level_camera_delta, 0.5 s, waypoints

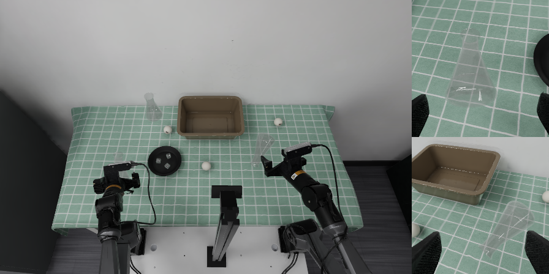R 242 780 401, -30 51 81, 95 4 33, 78. L -320 867 356, -21 71 67, 97 9 21, 100. Camera 1013, 0 85 52, 100 0 0

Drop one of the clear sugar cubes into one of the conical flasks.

R358498579475467488484 L460532542458490479500
